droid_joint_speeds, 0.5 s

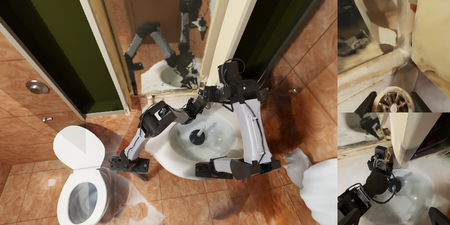R joints 15 77 100 -84 8 14, 280 -175 322, 48 0 -88, -2 -100 -1, 92. L joints -49 125 71 22 -26 -17, 419 -142 61, 83 -29 -47, -33 -94 0, 45. Camera -136 24 931, 46 2 -89, 7 -100 2

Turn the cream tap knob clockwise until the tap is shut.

[0.00, 0.00, 0.00, 0.00, 0.00, 0.00, 0.00, 0.25, -0.03, -0.12, 0.18, 0.85, 0.46, 0.63]
